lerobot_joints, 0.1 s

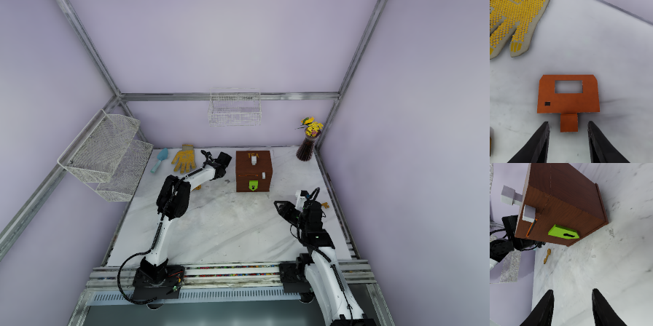R joints 0 36 19 -14 -30 47, 244 -214 154, 74 51 -45, -8 -59 -81, 39. L joints -29 137 107 -36 -34 -52, 522 120 43, 57 31 -76, 50 -87 2, 39. Camera -109 -49 904, 63 -2 -78, -3 -100 0
{"right_j1.pos": -0.1, "right_j2.pos": 35.5, "right_j3.pos": 19.0, "right_j4.pos": -14.2, "right_j5.pos": -30.4, "right_j6.pos": 47.2, "right_grip.pos": 41, "left_j1.pos": -28.9, "left_j2.pos": 136.9, "left_j3.pos": 107.4, "left_j4.pos": -35.9, "left_j5.pos": -33.7, "left_j6.pos": -51.7, "left_grip.pos": 41}

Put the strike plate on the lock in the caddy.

{"right_j1.pos": -0.2, "right_j2.pos": 35.5, "right_j3.pos": 19.0, "right_j4.pos": -14.2, "right_j5.pos": -30.4, "right_j6.pos": 47.2, "right_grip.pos": 42, "left_j1.pos": -28.6, "left_j2.pos": 140.0, "left_j3.pos": 108.0, "left_j4.pos": -35.0, "left_j5.pos": -33.4, "left_j6.pos": -51.4, "left_grip.pos": 42}
